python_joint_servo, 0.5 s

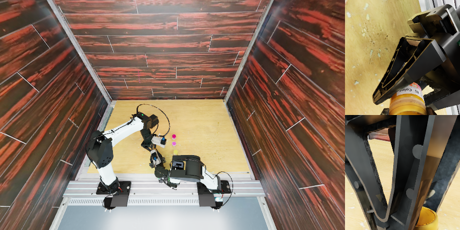R joints 81 124 37 82 60 -1, 201 67 91, 93 37 -5, 37 -92 9, 30. L joints -37 106 86 -80 24 70, 199 70 127, -39 -23 -89, -90 28 32, 31. Camera -112 -56 884, 62 0 -79, 0 -100 0
right.servo_j([1.420, 2.157, 0.643, 1.434, 1.045, -0.019])
right.gripper.move(0.030)
left.servo_j([-0.644, 1.843, 1.493, -1.405, 0.426, 1.215])
left.gripper.move(0.031)

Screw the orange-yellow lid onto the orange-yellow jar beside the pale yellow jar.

right.servo_j([1.426, 2.151, 0.634, 1.405, 1.048, -0.023])
right.gripper.move(0.062)
left.servo_j([-0.629, 1.824, 1.493, -1.388, 0.411, 1.221])
left.gripper.move(0.018)
